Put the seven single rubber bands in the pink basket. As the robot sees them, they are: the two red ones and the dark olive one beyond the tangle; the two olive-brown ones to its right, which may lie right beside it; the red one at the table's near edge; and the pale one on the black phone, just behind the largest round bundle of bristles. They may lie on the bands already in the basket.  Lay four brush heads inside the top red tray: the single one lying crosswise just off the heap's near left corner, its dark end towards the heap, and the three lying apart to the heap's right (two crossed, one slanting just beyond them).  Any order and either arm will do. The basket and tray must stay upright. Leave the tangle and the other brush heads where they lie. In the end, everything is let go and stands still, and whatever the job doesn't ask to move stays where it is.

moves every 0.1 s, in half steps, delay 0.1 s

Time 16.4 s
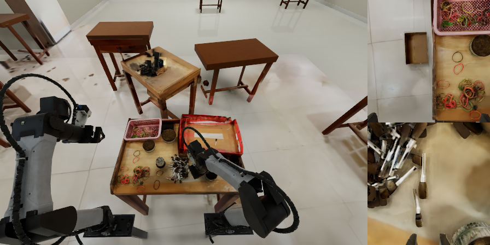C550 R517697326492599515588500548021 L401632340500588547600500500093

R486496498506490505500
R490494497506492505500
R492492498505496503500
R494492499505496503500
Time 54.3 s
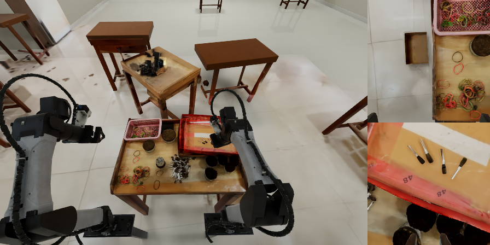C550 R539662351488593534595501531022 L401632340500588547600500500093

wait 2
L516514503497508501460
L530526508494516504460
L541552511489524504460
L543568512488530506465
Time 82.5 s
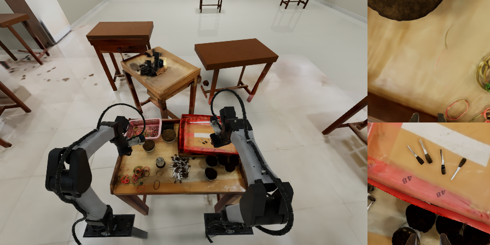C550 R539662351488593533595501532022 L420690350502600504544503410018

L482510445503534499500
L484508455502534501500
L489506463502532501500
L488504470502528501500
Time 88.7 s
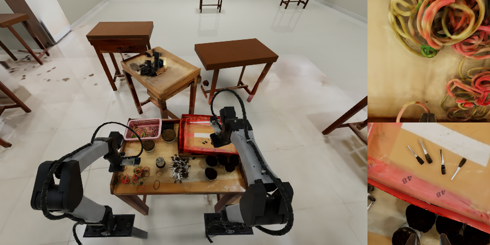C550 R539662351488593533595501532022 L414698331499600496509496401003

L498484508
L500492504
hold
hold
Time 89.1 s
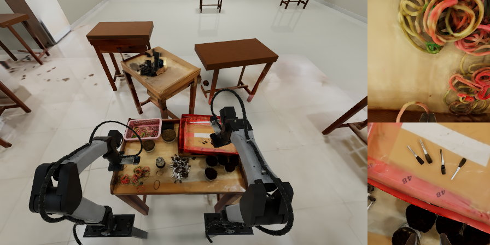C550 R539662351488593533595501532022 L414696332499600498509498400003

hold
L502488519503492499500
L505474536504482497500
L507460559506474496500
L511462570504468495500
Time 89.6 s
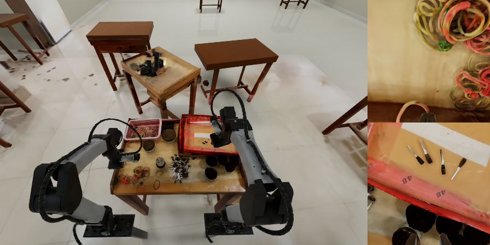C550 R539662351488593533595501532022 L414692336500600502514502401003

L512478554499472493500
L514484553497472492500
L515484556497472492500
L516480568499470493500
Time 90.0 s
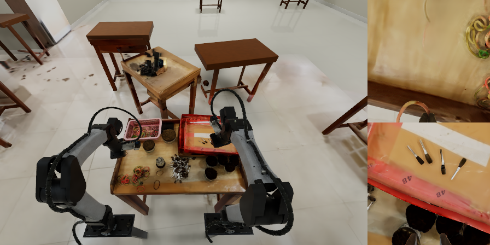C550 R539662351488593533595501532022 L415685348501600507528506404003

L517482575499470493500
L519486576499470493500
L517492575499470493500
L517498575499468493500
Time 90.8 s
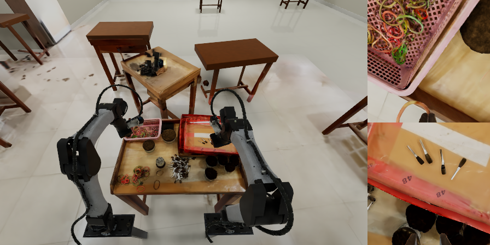C550 R539662351488593533595501532022 L419677373502599514553511416003

L517532579499470493500
L516548577499468493500
L515562571501466494500
L512564559501470494500
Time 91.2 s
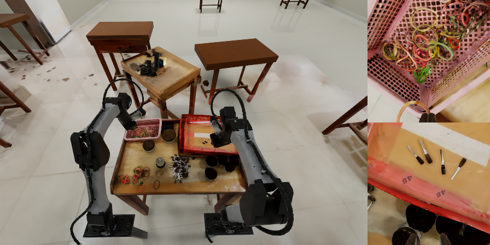C550 R539662351488593533595501532022 L421679388503599517566511426003

L508568548503470495500
L506562543505470494500
L505556540509472495500
L504554533506478496500
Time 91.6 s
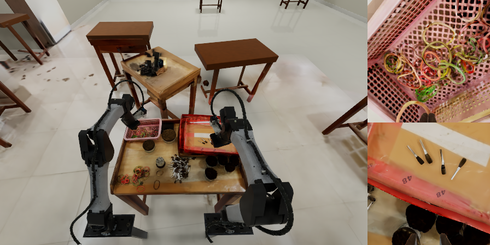C550 R539662351488593533595501532022 L422685393503598518576509436003

L502560523504480497500
L501560521503482499500
L501560516502482501500
L500556518502484501500
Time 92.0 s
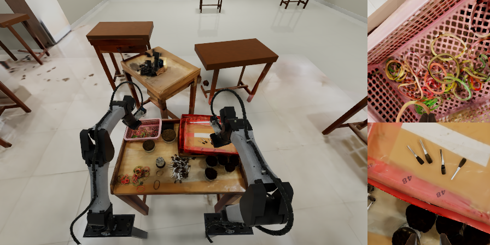C550 R539662351488593533595501532022 L423689396503598521582509444003

L499550515502486501500
L498552514502486501500
L497554512502486501500
L496550509502490501500
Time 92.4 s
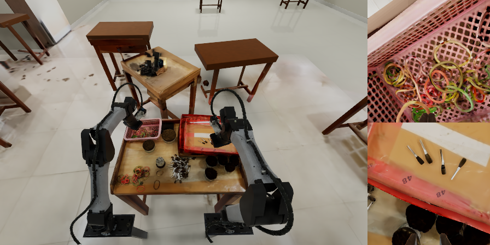C550 R539662351488593533595501532022 L423692397503597523586509450003

L497542510501492503500
L497532510
L497528512
L497528510
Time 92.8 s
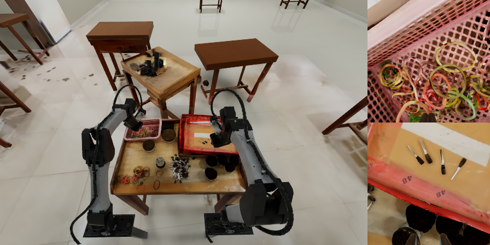C550 R539662351488593533595501532022 L423694397502597523588509453003

L497528507
L497528505
L497526501
L498516499
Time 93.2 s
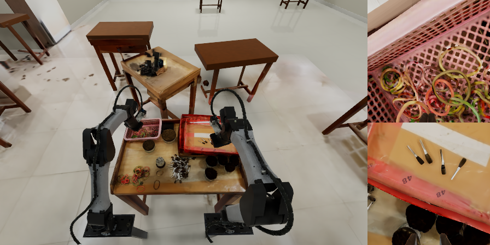C550 R539662351488593533595501532022 L423696398501597524588510454003

L500506500
hold
hold
hold
L500496500500502500521
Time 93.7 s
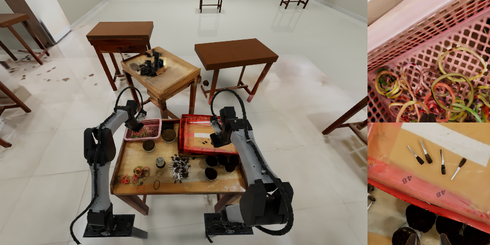C550 R539662351488593533595501532022 L423698398501597523588510454003

L500494500500502500521
L501474494499496497513
L500452487499490497500
L503424466497482496500
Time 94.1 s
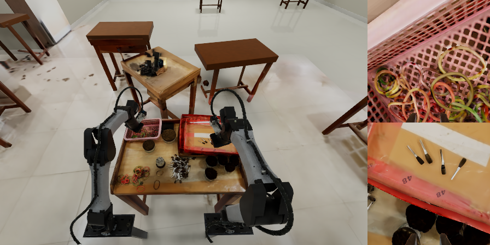C550 R539662351488593533595501532022 L423698397501598522588510454023

L505394447499478497500
L510386429502478496500
L511390417505478498500
L509414407502478496500
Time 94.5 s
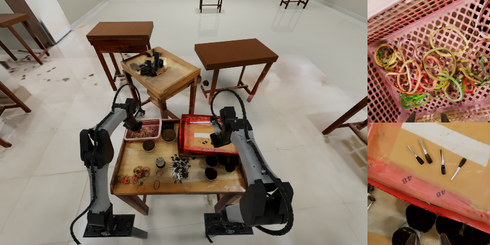C550 R539662351488593533595501532022 L424689390500598520592507462023

L504446436501484498500
L504466436501484498500
L504472427501484498500
L508470410501482498500
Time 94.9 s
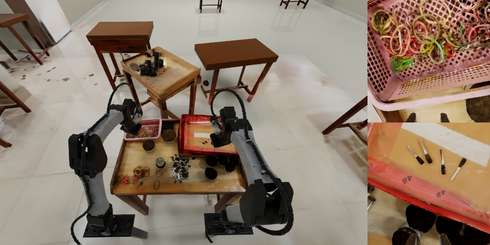C550 R539662351488593533595501532022 L426683378500598518595506470023

L507458444507486499500
L507460448510484498500
L505474438508482497500
L508486415504482497500
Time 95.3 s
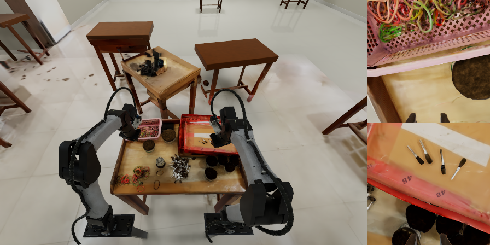C550 R539662351488593533595501532022 L428681367499599517597505476023

L506480441505486498500
L507478448508484497500
L506486441507482499500
L507496417503480499500
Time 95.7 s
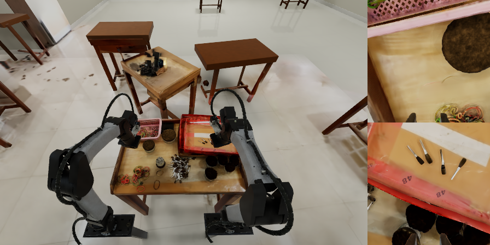C550 R539662351488593533595501532022 L429681355499599515598504482023

L504488440505486498500
L504490446508484497500
L504498442507482499500
L510508420503480499500
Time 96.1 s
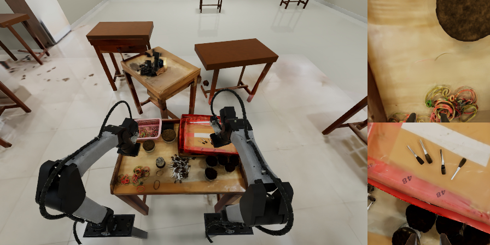C550 R539662351488593533595501532022 L431683344498599515599504489023

L507498444505484498500
L504500446505482498500
L504506442505482498500
L506516423503480499500
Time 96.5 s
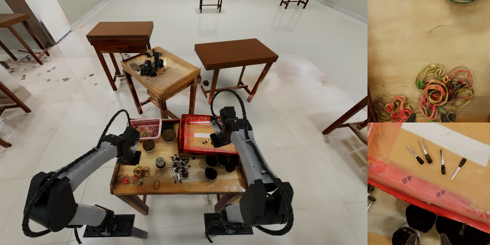C550 R539662351488593533595501532022 L433685333498599514600503495023

L503508444503484499500
L501510447505480498500
L503516444505478498500
L503520435503480499500
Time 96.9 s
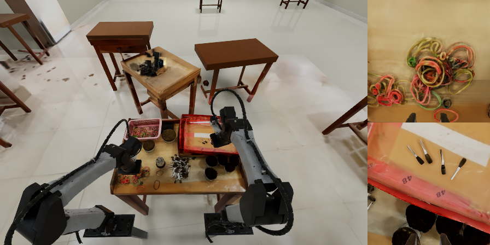C550 R539662351488593533595501532022 L435689323497599513600503502023

L503518444503478499500
L500518458504476497500
L498518463503476499500
L495512473503480499500
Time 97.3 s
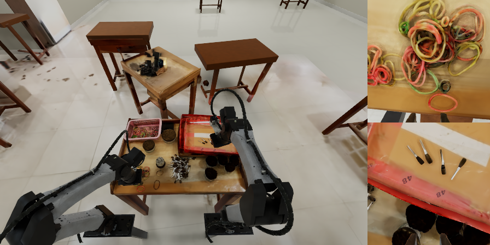C550 R539662351488593533595501532022 L436693313497599511600502509023

L496508480503482499500
L496508485503484499500
L496508485503486499500
L496508485503488499500
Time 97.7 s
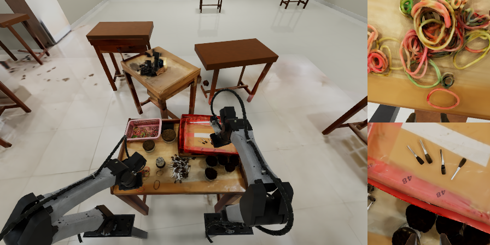C550 R539662351488593533595501532022 L437696309497599510599502516023

L494504488504490500500
L494506490504490500500
L494508490503490499500
L493506492503492499500
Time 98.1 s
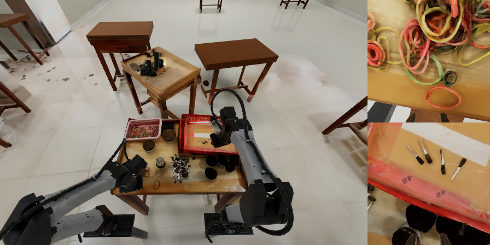C550 R539662351488593533595501532022 L437698308497599510598501521023

L494502495502494501500
L496496498
L496496498
L494496499
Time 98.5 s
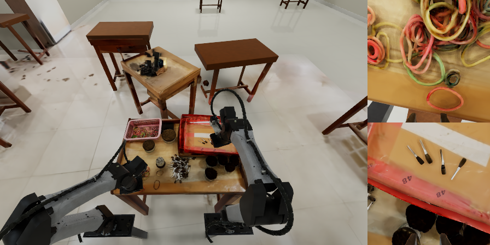C550 R539662351488593533595501532022 L437699307497599510597501523023

L494496499
L494496499
L494496499
L494498499
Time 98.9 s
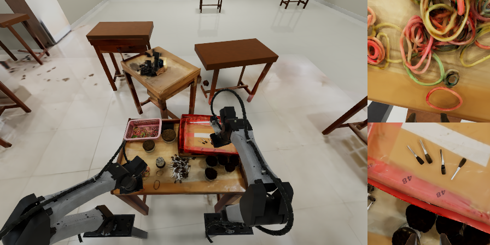C550 R539662351488593533595501532022 L437698307497599511597500524023

L495500497
L495502496
L497502496
hold
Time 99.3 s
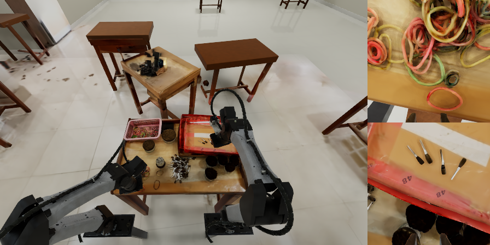C550 R539662351488593533595501532022 L437698307497599512597500524023

hold
hold
L504510500500496500500
L508520502500494500500
L508528502501494498500
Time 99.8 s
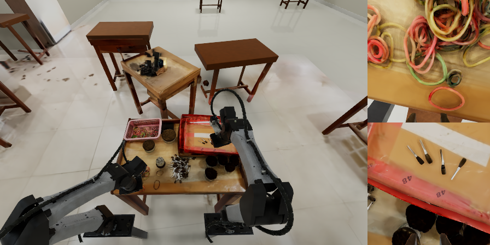C550 R539662351488593533595501532022 L437699307496599511597501525023

L509528504
L511524510
L513520511
L511518510
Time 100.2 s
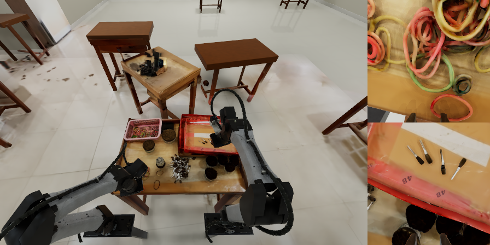C550 R539662351488593533595501532022 L436703306495599510596502527023

L509516509
L508516506
L508514506
L506514505
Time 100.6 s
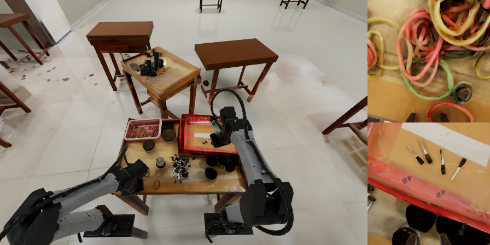C550 R539662351488593533595501532022 L437705307496599511596501527023

L506514505
L506514505
L507512503
L506512505502502501495
L506514505502502501495
L505514504500500500492
L503512504500500500492
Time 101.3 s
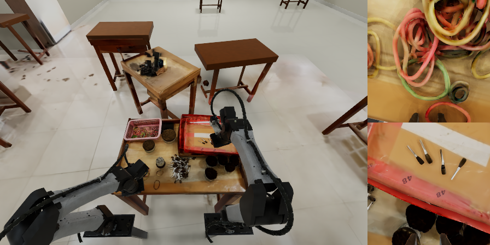C550 R539662351488593533595501532022 L437705307496599512596501527017

L501512503500500500493
L502514501500500500495
L501514498499500502495
L503512499498500499495
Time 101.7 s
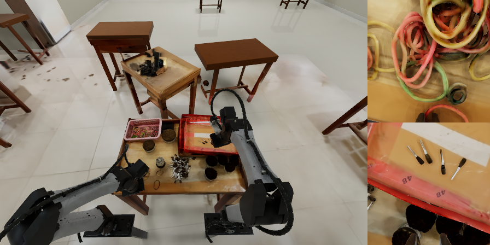C550 R539662351488593533595501532022 L437705307496599512596501527007

L501514498498500499495
L501514498498500499495
L504514497498502499495
L501496498497502501506
L501478498
L501454498
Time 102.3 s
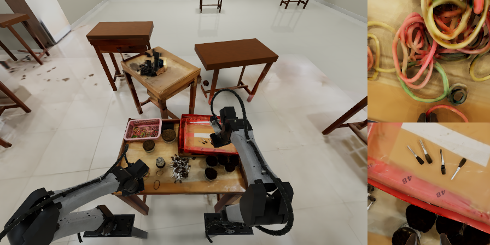C550 R539662351488593533595501532022 L437705307496599512596501527006

L504432500
L506440505
L504464502
L500488496
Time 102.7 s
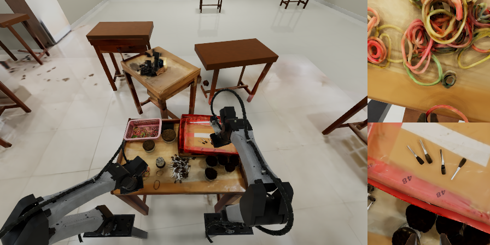C550 R539662351488593533595501532022 L438698308496599513596500527006

L501492498
L505492503
L506492505
L508492506
